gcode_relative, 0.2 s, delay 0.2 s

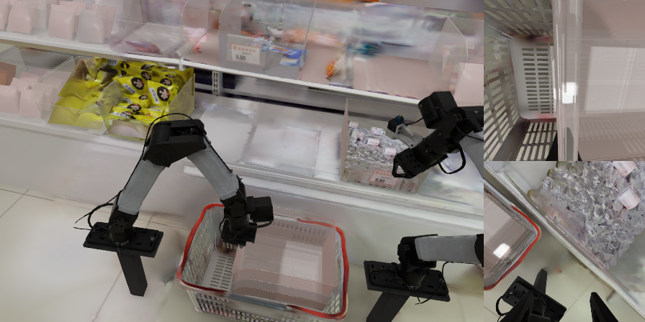R 168 -349 547, 40 13 -91, 59 -79 15, 59. L 93 65 219, 12 -8 -99, -6 -100 7, 3. Camera -555 11 1118, 76 8 -64, 14 -99 4

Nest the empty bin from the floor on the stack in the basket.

T1 G91 G1 X0.0 Y0.0 Z0.0 A0.0 B0.0 C0.0 S60.0
T2 G91 G1 X0.2 Y0.1 Z0.3 A0.1 B0.1 C0.0 S0.0
